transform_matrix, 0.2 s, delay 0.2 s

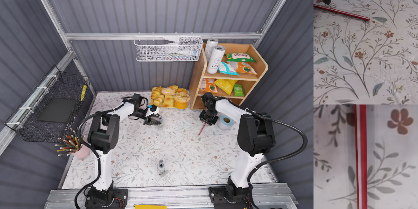R 393 -277 43, 11 -12 -99, -62 -78 2, 35. L 377 35 116, -17 -92 -35, -98 20 -4, 40. Camera -60 57 791, 64 -1 -77, -2 -100 -1
right matrix: 0.777 -0.620 0.108 0.393 -0.610 -0.784 -0.116 -0.277 0.156 0.024 -0.987 0.043; gripper: 0.035
left matrix: -0.104 -0.979 -0.175 0.377 -0.341 0.200 -0.919 0.035 0.934 -0.036 -0.354 0.116; gripper: 0.040

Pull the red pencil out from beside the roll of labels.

right matrix: 0.784 -0.615 0.083 0.387 -0.609 -0.789 -0.083 -0.270 0.116 0.015 -0.993 0.020; gripper: 0.034
left gripper: 0.000
